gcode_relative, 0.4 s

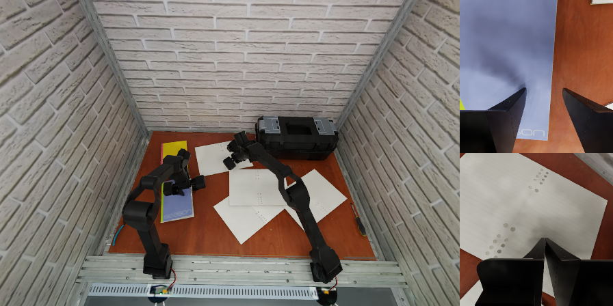R 537 22 41, 49 30 -82, 66 -75 12, 0. L 315 246 40, -1 -11 -99, 19 -98 11, 48. Camera -122 52 890, 63 0 -78, 1 -100 1

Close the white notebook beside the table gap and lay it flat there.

T1 G91 G1 X-0.1 Y-0.1 Z-0.3
T2 G91 G1 X0.0 Y-1.1 Z-12.5 A0.0 B0.0 C0.0 S47.9
